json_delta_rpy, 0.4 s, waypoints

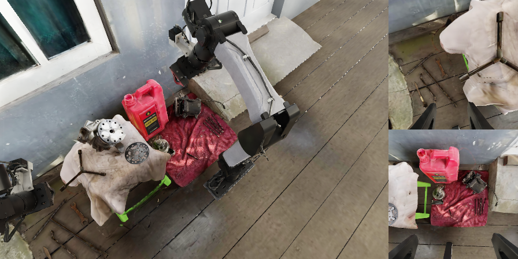R 279 -336 528, 50 3 -87, 3 -100 -1, 92. L 300 217 378, 43 -15 -89, -33 -95 0, 41. Camera -120 -17 1014, 39 -34 -85, -66 -75 -1

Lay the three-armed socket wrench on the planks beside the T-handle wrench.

{"right": {"position": {"x": 0.0, "y": 0.0, "z": 0.1}}, "left": {"position": {"x": 32.0, "y": -72.0, "z": 6.5}, "rotation": {"roll": -0.7, "pitch": -1.4, "yaw": -0.9}}}
